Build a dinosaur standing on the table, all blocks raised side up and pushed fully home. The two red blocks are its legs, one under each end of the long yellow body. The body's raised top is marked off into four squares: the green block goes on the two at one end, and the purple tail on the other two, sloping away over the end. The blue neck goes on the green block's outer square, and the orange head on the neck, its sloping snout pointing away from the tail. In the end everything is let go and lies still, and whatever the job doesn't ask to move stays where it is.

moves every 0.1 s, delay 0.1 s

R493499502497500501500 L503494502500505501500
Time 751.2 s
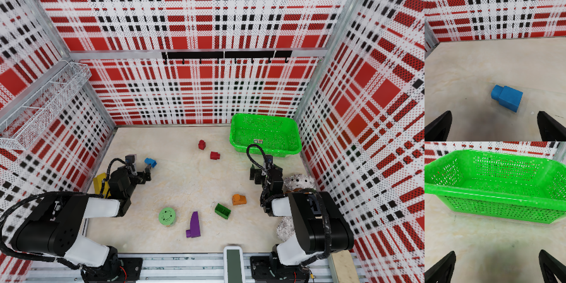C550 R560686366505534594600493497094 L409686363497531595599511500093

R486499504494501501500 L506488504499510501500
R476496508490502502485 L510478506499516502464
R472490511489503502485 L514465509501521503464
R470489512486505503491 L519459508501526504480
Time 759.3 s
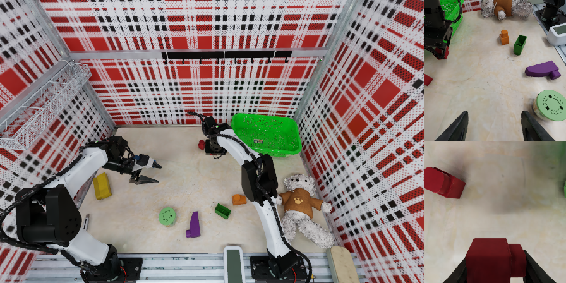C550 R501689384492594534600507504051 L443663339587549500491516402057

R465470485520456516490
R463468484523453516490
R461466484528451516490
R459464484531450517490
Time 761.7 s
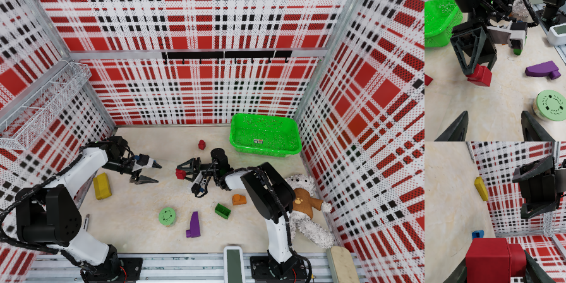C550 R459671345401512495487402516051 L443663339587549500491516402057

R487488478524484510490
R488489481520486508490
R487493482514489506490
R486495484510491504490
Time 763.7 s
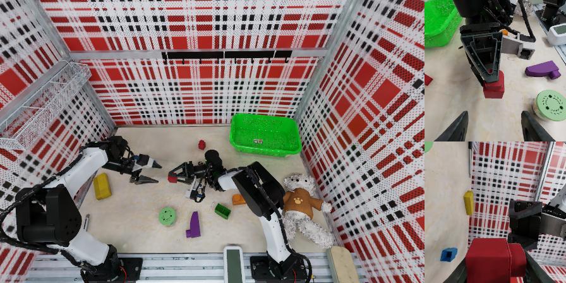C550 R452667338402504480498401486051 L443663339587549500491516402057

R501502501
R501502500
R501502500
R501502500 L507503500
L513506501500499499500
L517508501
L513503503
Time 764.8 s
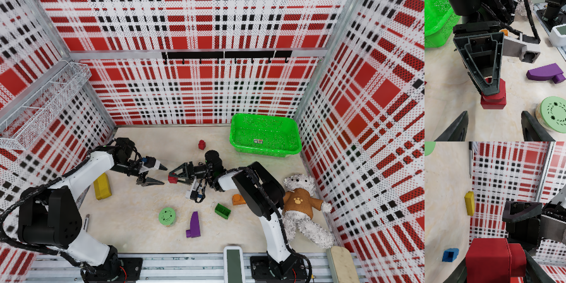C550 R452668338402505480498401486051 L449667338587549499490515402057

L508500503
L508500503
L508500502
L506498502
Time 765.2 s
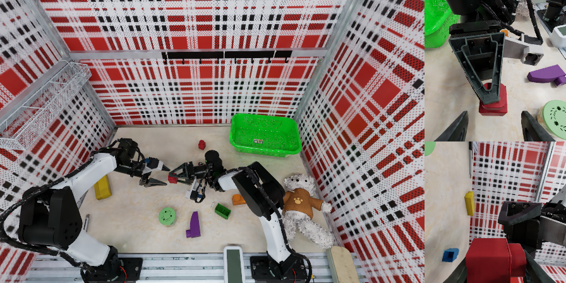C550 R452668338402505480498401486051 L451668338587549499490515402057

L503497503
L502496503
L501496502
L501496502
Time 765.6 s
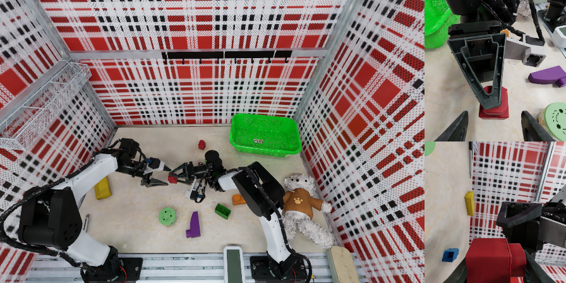C550 R452668338402505480498401486051 L452668338587548499491515402057

L501496501
L501497501
L501498501
hold
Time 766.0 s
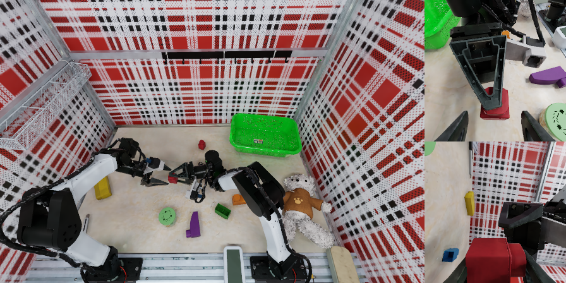C550 R452668338402505480498401486051 L452668339588548500491516402057

hold
hold
L503503500
L506505499500501500500
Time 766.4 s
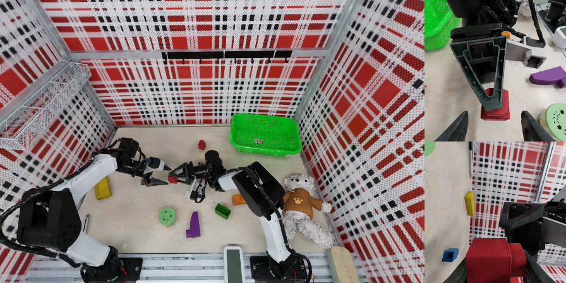C550 R452668338402505480498401486051 L452668339588548500491516402057

L506505499
L506505500
L506505502
L505505502
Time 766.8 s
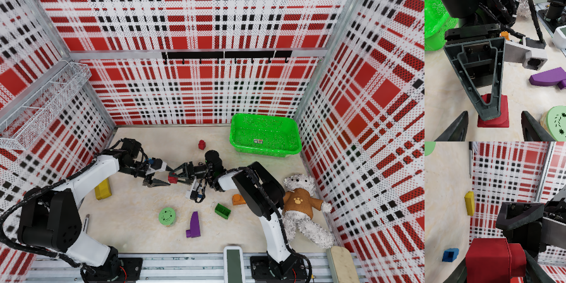C550 R452668338402505480498401486051 L454669338588548499490516402057

L506505502
L506505502
L505504501
L503503501500500500483
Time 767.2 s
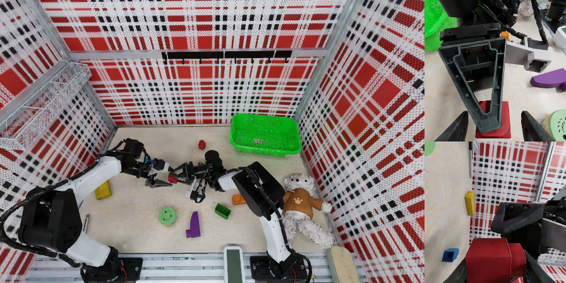C550 R452668338402505480498401486051 L456670338587548499490516402057

L501502502500500500483
L500501502500500500491
L500502501
hold
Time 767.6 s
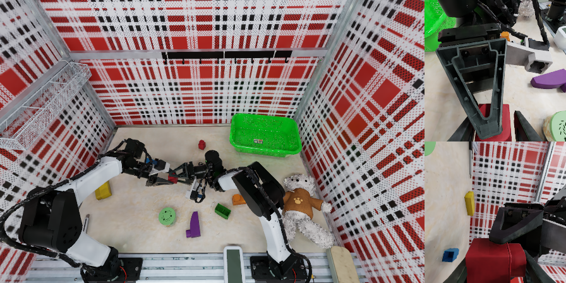C550 R452668338402505480498401486051 L457670338588548499490516402041

hold
L500502501500500500460
L500502501499500500460
L500502500499500500470
L500502500499500500470
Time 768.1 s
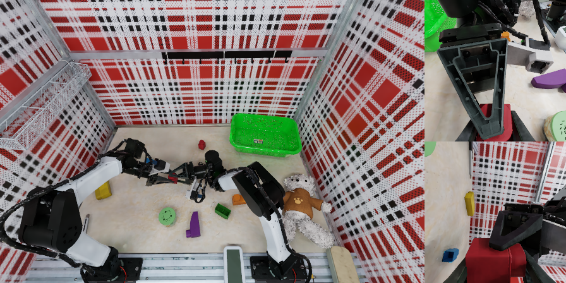C550 R452668338402505479498401486051 L457670338588548499490517402030

L500501500499500500470
L500501500
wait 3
R499500500500500500518
R499499500501500500518
R499499501501500500517
hold
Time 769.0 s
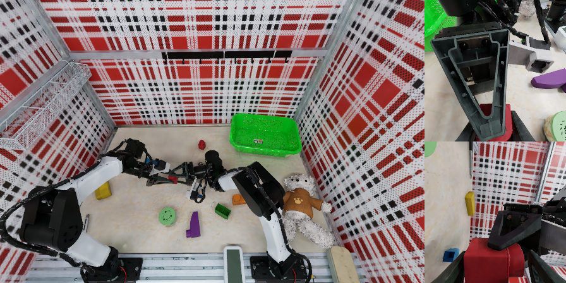C550 R453668338402505479498401487068 L457671339588548499490516402030

L500498501
L500498501
L500498501
R505498502 L500498501
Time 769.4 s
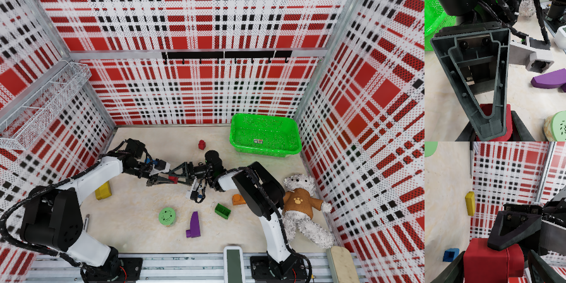C550 R453668338402505479498401486068 L457671339588548499490516402030

R511498503 L500498501
R522497505 L500498501
R532497506 L500498501
R544496505 L500498501
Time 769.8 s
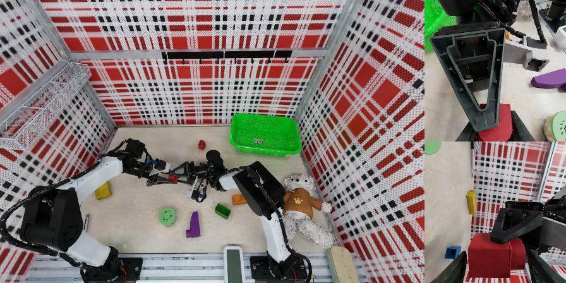C550 R455670339402506481497401487068 L457671339588548499490516402030

R550491504501497501500 L500498501
R546483495500498501500
R541479488497499501500
R534476470492503500500 L512495504
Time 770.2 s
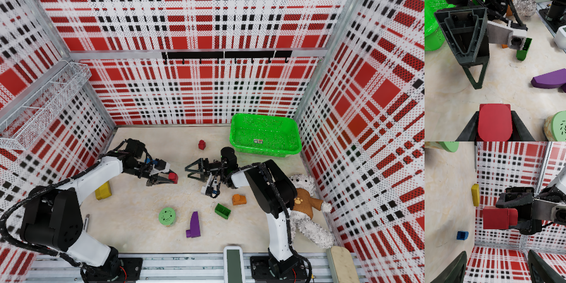C550 R470669344401506485496401489068 L457671339588548499490516402030

R529474459487506499500 L525493508499499500490
R527476451483509499500 L543494513498498500490
R525477454482512498500 L554498519497497500490
R522485457482513498500 L561505525496495500490
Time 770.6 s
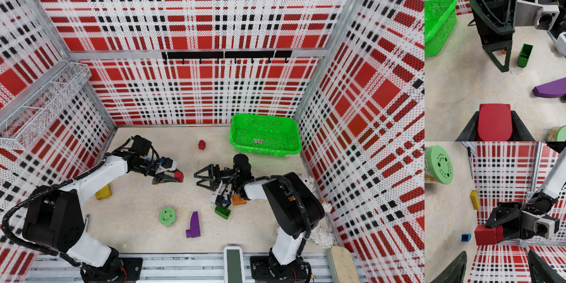C550 R480662330401506490494400501068 L466669339587549497488515402030

R520491459481513498500 L564509530496494500490
R516499463481512497500 L565511532496493500490
R514504468481511497500 L566511533497492499490
R511507476483510497500 L567512532498492499490
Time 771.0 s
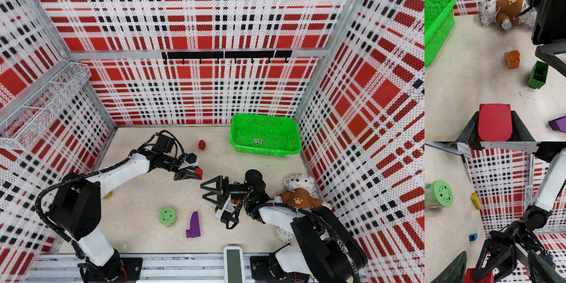C550 R487658316400507500493401514068 L486672345587550494489508401030

R510511480484509497500 L567515531498492499490
R507514486485507497500 L565519531498493499490
R506515489487506498500 L564522530498493499490
R503513493490504499500 L553530526498493499490
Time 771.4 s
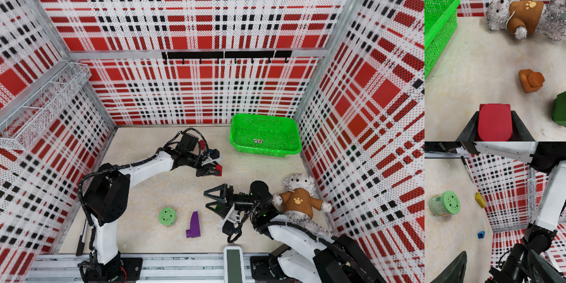C550 R490659310401509507493403525068 L508677352586550496492504400030

R502509496493503499500 L543535522498494499490
R501503497496501500500 L525538515499495499490
R501500497 L513536512501496499490
R500500497 L506526509503497498490
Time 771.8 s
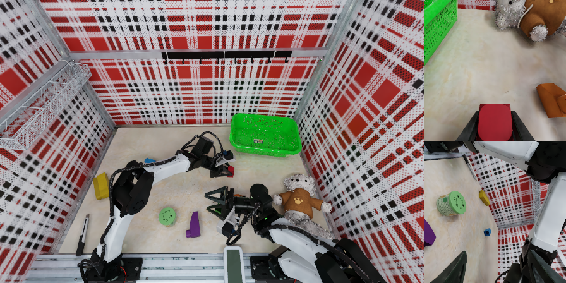C550 R491662309401511510492405530068 L520689356586551497496499400030

R500500497 L504520507503498498490
R500501497 L502516504503499498490
R500500497 L501516502
L500515501
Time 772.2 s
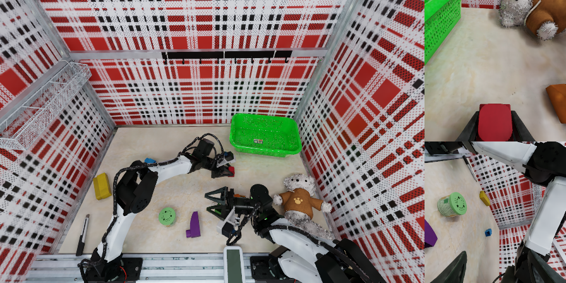C550 R491662308401511509493406532068 L521692358587550499498501400030

L500514501
L500515501
L499515500
L499514500
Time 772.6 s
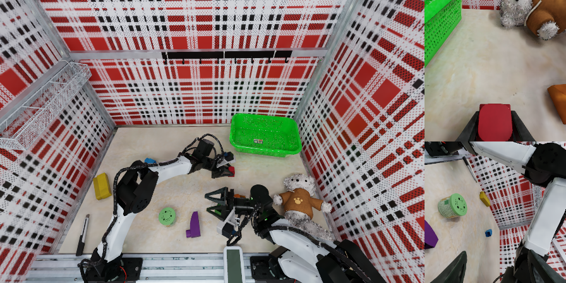C550 R491662308401511509493406533068 L522692358587549499498502400030

L499508500
hold
L501497501
L501498500
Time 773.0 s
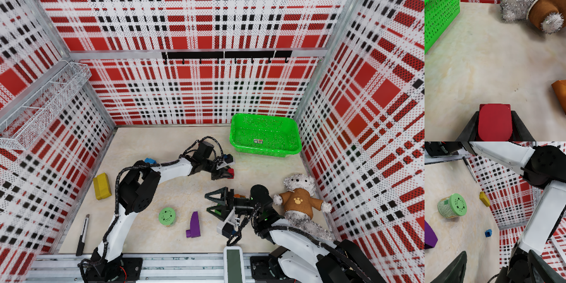C550 R491662308401511509493406532068 L521696358587550500498502400030

hold
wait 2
L500503499
L500507499
L500509499499500499490
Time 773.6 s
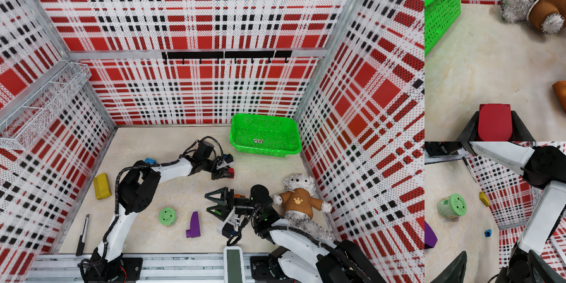C550 R491662308401511509493406532068 L521696358587549500498503400030

L500509500
L500511500
L500511500
L500511499
